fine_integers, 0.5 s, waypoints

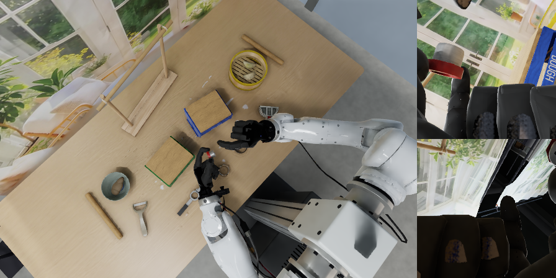R 350 -34 245, 31 85 -42, -40 -29 -87, 36, tips -11 -130 179, -4 -186 184, 3 -140 115, 13 -136 104, 23 -130 90. L 363 23 203, 24 -62 75, 72 -40 -56, 28, tips -28 132 183, -27 182 185, -9 137 114, 2 136 103, 13 133 91. Camera 287 129 1130, 12 -16 -98, -75 -66 1
34980,-3437,24457,-19093,6235,-459,3614,-1085,-12953,17897,-357,-18607,18390,342,-13954,11453,1274,-13630,10372,2264,-13023,9044,36301,2307,20328,819,8848,-20999,2814,-2829,13208,18293,-2652,18169,18496,-866,13682,11376,198,13570,10312,1286,13263,9061

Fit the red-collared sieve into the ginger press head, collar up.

35037,-3491,24505,-19084,6263,-464,3871,-1061,-12970,17891,-337,-18578,18381,342,-13954,11453,1276,-13630,10375,2262,-13023,9041,33674,7937,14856,6575,11823,-17856,656,-2844,13188,18303,-2675,18195,18504,-865,13682,11377,198,13570,10312,1286,13263,9061
